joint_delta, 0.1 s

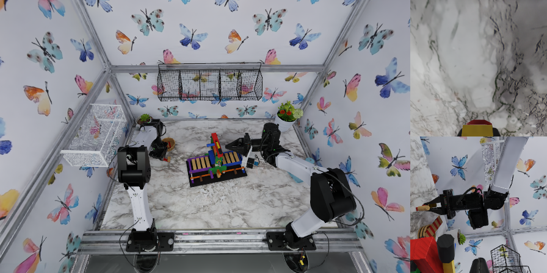R joints 17 94 59 24 -75 -91, 321 -36 267, -4 100 -4, 16 4 99, 0. L joints 0 121 98 -67 2 -73, 399 306 57, -2 -2 -100, 96 -29 -1, 19. Camera -117 68 881, 63 0 -78, -1 -100 0

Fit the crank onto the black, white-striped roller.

L503496503499506498481
